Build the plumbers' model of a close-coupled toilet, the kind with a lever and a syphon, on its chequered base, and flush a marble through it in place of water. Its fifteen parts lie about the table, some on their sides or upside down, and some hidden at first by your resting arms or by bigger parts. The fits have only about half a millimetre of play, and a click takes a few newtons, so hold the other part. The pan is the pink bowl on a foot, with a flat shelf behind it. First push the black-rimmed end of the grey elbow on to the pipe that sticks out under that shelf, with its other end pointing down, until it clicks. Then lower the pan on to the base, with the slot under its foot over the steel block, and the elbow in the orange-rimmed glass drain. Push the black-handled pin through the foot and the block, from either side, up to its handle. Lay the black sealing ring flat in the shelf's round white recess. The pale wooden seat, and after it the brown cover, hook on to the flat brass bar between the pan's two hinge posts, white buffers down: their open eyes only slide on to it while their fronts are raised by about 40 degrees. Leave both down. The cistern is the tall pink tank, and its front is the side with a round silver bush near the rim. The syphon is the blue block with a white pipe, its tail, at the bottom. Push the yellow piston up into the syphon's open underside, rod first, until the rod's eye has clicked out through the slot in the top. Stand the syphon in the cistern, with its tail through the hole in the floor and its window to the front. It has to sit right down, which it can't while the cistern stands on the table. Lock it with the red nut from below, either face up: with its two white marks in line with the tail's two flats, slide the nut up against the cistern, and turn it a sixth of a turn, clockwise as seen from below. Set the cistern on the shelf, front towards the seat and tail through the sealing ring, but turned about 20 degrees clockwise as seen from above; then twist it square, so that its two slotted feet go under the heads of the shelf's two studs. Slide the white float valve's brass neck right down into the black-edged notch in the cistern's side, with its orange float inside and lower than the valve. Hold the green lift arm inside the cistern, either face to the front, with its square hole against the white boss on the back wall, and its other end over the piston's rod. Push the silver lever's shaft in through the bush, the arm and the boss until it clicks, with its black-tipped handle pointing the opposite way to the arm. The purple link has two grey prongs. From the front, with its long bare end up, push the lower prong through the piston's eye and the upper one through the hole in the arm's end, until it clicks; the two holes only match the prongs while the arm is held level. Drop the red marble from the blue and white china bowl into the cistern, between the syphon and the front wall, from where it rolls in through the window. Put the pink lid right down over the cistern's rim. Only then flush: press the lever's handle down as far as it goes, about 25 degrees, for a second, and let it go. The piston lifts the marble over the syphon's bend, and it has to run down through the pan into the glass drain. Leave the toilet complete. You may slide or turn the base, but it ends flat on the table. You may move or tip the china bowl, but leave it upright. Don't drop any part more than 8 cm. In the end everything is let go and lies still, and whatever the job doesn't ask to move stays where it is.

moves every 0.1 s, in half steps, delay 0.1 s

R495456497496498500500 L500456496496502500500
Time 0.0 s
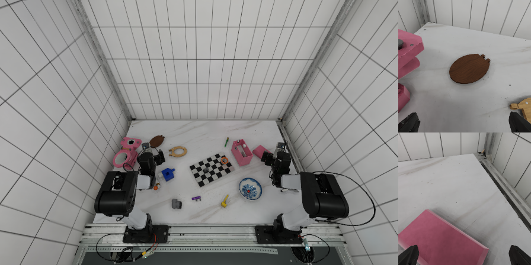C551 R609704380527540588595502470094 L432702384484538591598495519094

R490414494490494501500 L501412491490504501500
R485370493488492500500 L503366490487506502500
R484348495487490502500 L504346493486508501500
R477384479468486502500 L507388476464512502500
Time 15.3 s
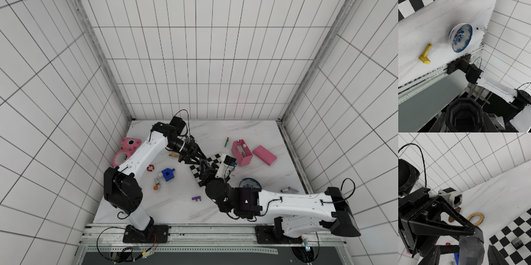C551 R509652334473520594578562509051 L509662343582554478558422523034

L514456511498484485490
L514456508498484485490
L513460505499490486490
L510464503503494488490
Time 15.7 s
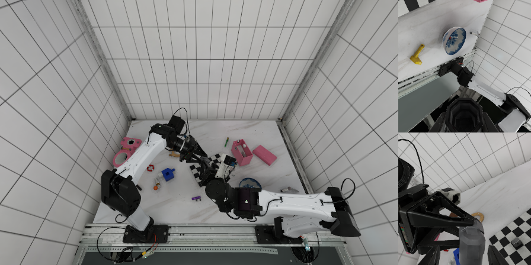C551 R509652334473520594578562509051 L510660345585551483553421531034

L508470502503498490490
L504474500505500491490
L505474499505500491490
L505474499505500491490
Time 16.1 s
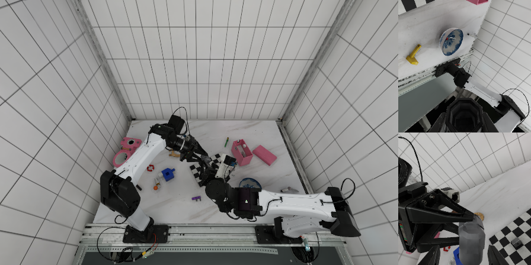C551 R509652334473520594578562509051 L510659346585550485552421533034

L504476498505502491490
L503480499506502494490
L502488501
L502492501
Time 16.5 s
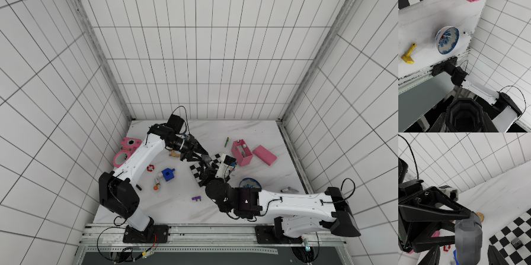C551 R509652334473520594578562509051 L511657345587547485550419532034

L501494503
L501494503
L501496503
hold
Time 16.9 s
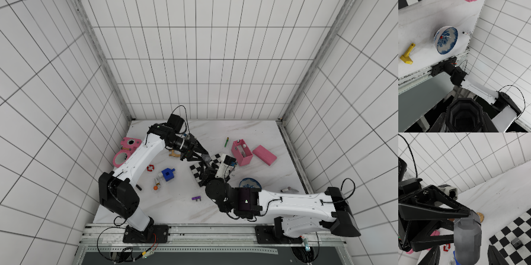C551 R509652334473520594578562509051 L511656346587547485549419531034

hold
hold
hold
R500504516
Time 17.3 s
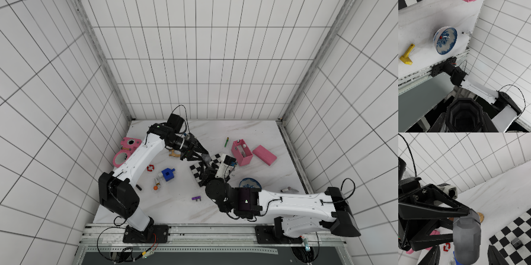C551 R509652334473520594578562509051 L511656346587547485549418531034

R500504528500502500500
R498504534502504501500
R497500524
R494498517
